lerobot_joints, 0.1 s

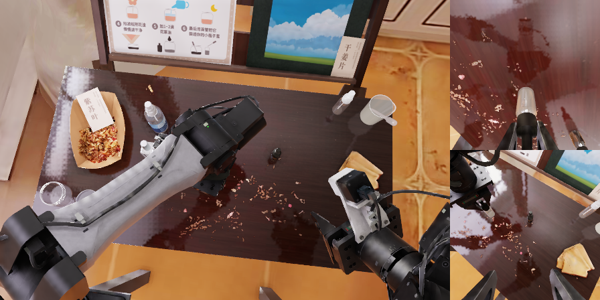R joints -22 60 60 -64 -36 -52, 247 -216 208, 53 44 -72, 62 -78 -1, 59. L joints -39 116 94 -67 1 -113, 303 -14 68, 0 -2 -100, 96 -28 1, 22. Camera 179 -53 760, 24 3 -97, 14 -99 0
{"right_j1.pos": -21.8, "right_j2.pos": 60.0, "right_j3.pos": 59.5, "right_j4.pos": -64.1, "right_j5.pos": -36.4, "right_j6.pos": -51.5, "right_grip.pos": 64, "left_j1.pos": -38.6, "left_j2.pos": 115.5, "left_j3.pos": 93.8, "left_j4.pos": -66.8, "left_j5.pos": 1.2, "left_j6.pos": -112.8, "left_grip.pos": 23}

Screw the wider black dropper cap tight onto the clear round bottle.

{"right_j1.pos": -21.8, "right_j2.pos": 60.0, "right_j3.pos": 59.5, "right_j4.pos": -64.1, "right_j5.pos": -36.4, "right_j6.pos": -51.5, "right_grip.pos": 66, "left_j1.pos": -38.7, "left_j2.pos": 116.6, "left_j3.pos": 94.3, "left_j4.pos": -67.2, "left_j5.pos": 0.7, "left_j6.pos": -99.5, "left_grip.pos": 17}
